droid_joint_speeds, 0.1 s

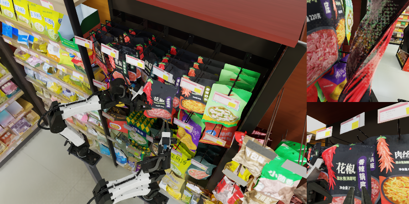R joints -34 28 23 59 -48 46, 189 -207 1465, 74 40 55, 48 -88 0, 10. L joints -32 76 67 3 47 0, 271 -80 1409, 19 -98 -6, -98 -20 8, 19. Camera -302 -446 2273, 54 33 -77, 52 -85 0

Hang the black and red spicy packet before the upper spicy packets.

[0.01, 0.02, 0.00, 0.02, -0.06, -0.03, 0.89, -0.01, 0.01, 0.01, -0.07, -0.04, 0.04, 1.00]
